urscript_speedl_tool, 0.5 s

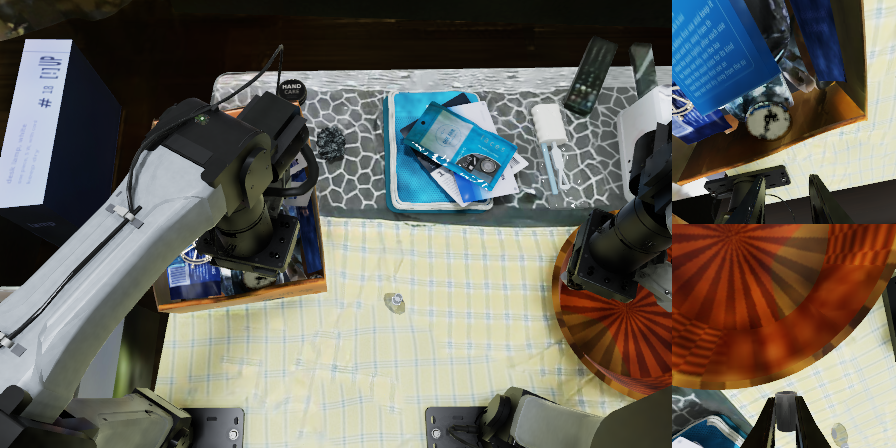R 322 596 144, -1 99 -13, -45 -12 -89, 15. L -96 562 154, 3 99 -14, 97 -6 -23, 32. Camera 719, 0 94 35, 100 0 0

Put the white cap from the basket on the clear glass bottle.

speedl(in_tool([-0.096, 0.049, 0.015, -0.02, -0.41, -0.24]), a=5) # right
rq_move(230) # right
speedl(in_tool([0.000, 0.000, 0.000, 0.00, 0.00, 0.00]), a=5) # left
rq_move(166) # left
